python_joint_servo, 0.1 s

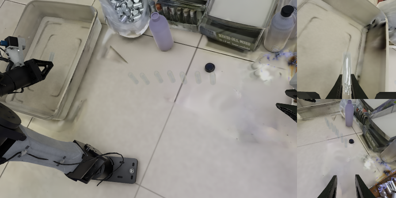R joints 28 27 23 -29 -23 -14, 168 -145 156, 49 71 -51, 82 -57 -1, 33. L joints 54 98 60 -34 43 33, 297 520 92, 68 -23 -69, 8 -92 38, 16. Camera -8 -12 696, 30 28 -91, 10 -96 -26
right.servo_j([0.489, 0.474, 0.393, -0.501, -0.405, -0.247])
right.gripper.move(0.033)
left.servo_j([0.937, 1.705, 1.040, -0.597, 0.756, 0.578])
left.gripper.move(0.016)

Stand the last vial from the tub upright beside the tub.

left.servo_j([0.847, 1.532, 1.012, -0.725, 0.733, -0.040])
left.gripper.move(0.001)
